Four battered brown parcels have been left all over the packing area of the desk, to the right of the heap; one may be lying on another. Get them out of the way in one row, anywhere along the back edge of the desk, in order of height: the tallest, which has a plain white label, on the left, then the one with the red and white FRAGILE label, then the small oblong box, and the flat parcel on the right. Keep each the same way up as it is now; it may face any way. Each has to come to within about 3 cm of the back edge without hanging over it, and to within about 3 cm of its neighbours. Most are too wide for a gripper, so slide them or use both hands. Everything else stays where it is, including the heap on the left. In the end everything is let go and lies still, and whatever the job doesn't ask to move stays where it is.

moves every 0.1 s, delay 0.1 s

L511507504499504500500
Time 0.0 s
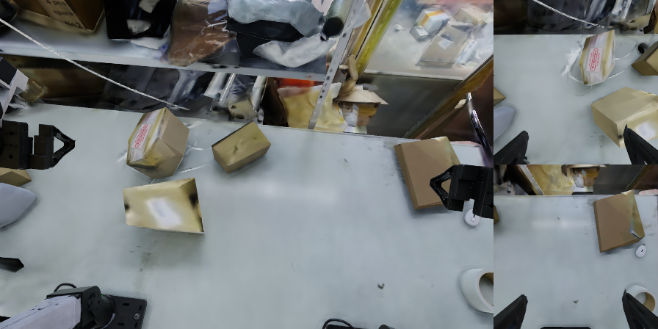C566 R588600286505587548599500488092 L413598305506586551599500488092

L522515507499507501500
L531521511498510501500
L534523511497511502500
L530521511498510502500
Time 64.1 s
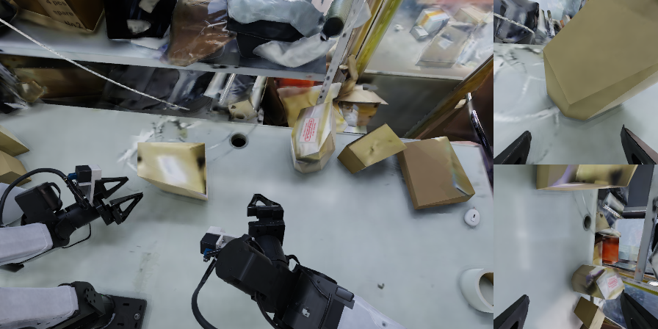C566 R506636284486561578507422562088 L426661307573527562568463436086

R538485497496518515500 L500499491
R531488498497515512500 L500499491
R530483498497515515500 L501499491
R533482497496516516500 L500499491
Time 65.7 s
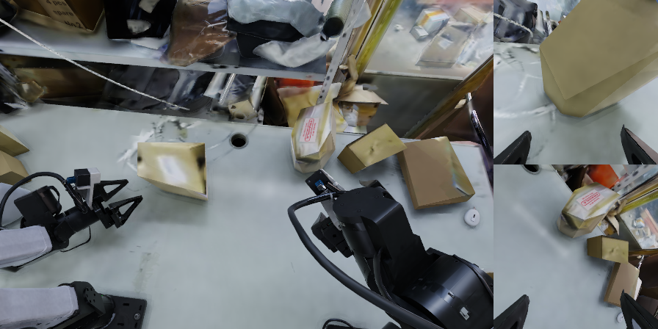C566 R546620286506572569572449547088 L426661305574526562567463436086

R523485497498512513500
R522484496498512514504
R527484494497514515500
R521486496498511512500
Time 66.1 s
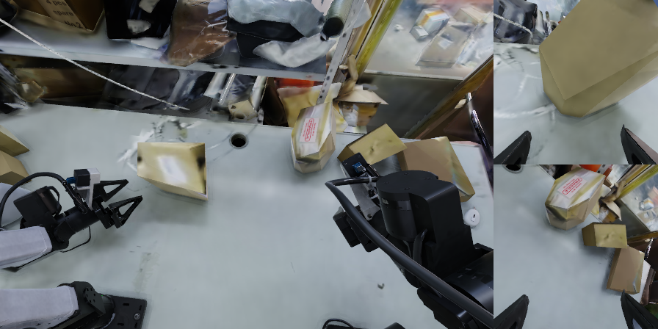C566 R556615286508576564584460536090 L426661305574525562567463436086

R520486497498511513500
R524487496496513514500
R518489497497511512500
R519488497497511513500
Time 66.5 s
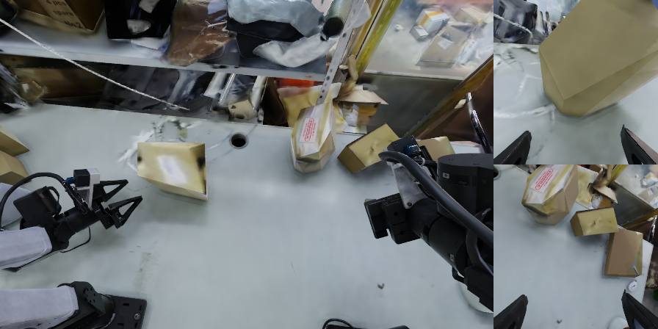C566 R567610287510579560593470523091 L426661305574525562567463436086

R523487496496513515500
R518489497497511512500
R515489498498509512500
R515490497497509512500
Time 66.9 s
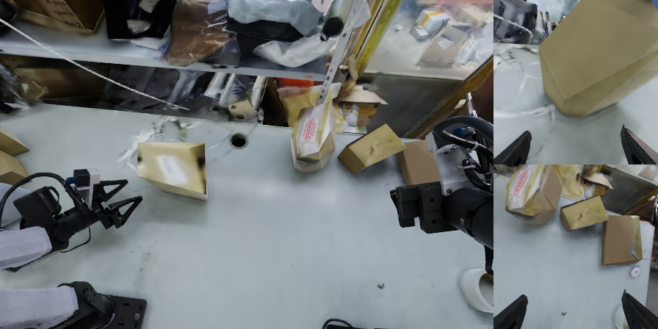C566 R576606287510583555598481510091 L426661305574525562567463436086

R518489498498510511500
R508492498499506509500
R505493497499505508500
R505494497499505508500
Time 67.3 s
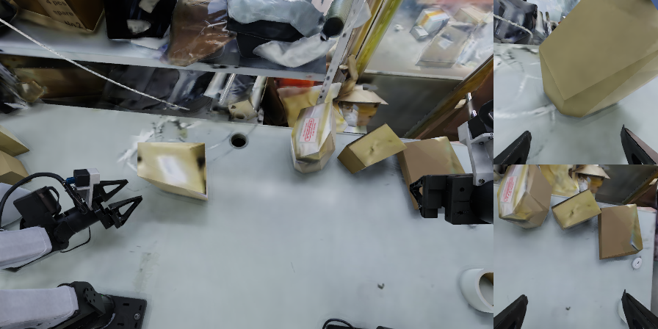C566 R582604287509585552599490500091 L426661305574525562567463435086

R507494497499506507500
R505495497499505506500
R503495497499505506500
R503495497499505505500
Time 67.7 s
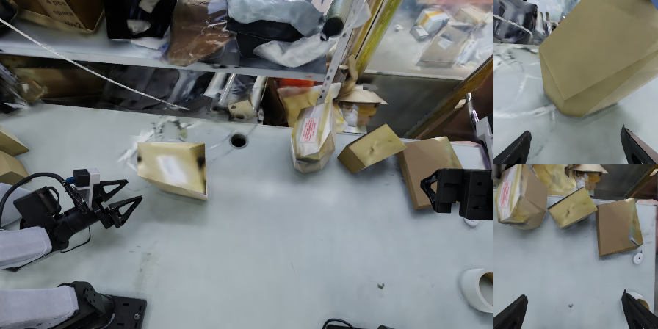C566 R586602287507586550600495495091 L426661305574525562567463436086

R503496497499505505500
R504496496499505505500
R502497496500504505500
R499498496500502504500
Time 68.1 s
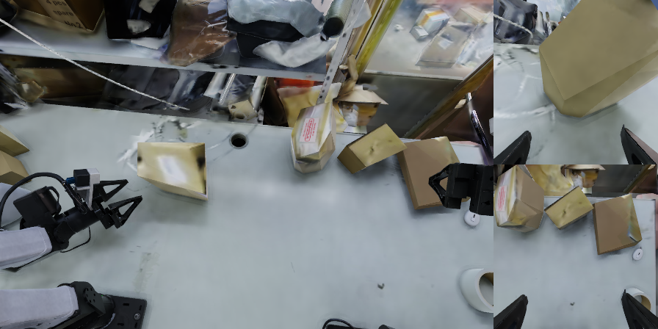C566 R588601288507587549599498490091 L426661305574525562567463436086

R496499496500501503500
R495500496
R496500496
R496500496
R496500496
R496500496
R496500496
R496500496
R496500496
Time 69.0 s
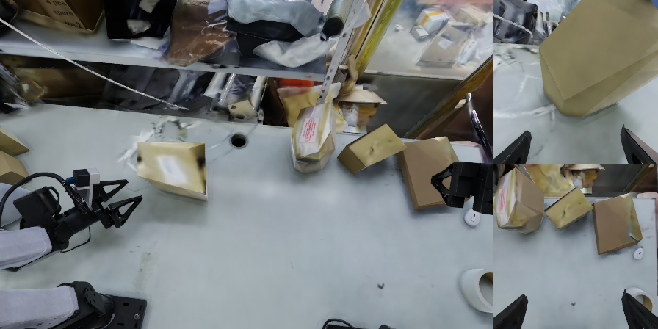C566 R589600288506587549599499489091 L426661305574525562567463436086

R497499497
R498499498
R498499498
R498499498
